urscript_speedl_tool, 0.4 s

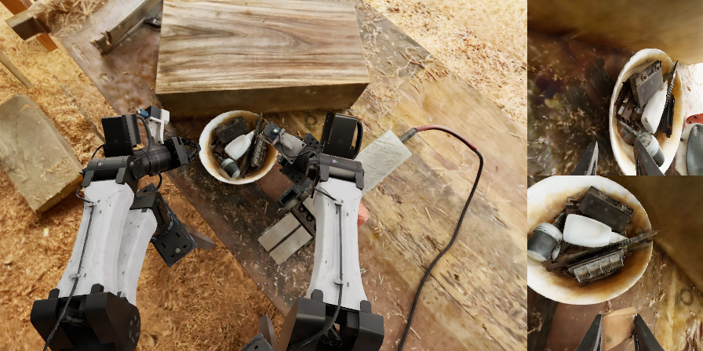R 64 633 254, -41 77 48, 58 -19 79, 29. L -165 667 274, 55 69 48, 78 -63 1, 35. Camera 748, 2 95 30, 100 -2 0

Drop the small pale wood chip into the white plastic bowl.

speedl(in_tool([0.011, 0.013, 0.093, 0.07, 0.07, -0.16]), a=5) # right
rq_move(187) # right
speedl(in_tool([0.000, 0.000, 0.000, 0.00, 0.00, -0.01]), a=5) # left
rq_move(161) # left
